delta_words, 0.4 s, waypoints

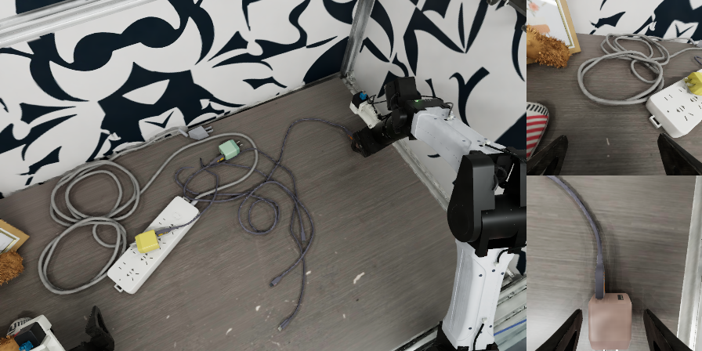R 262 752 506, -22 91 35, 85 0 53, 64. L -381 712 57, -32 42 85, 91 -10 39, 95. Camera 776, -1 88 47, 100 1 0

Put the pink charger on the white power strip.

R left 3 down 8 near 3 tipaway 0 open 1 L right 0
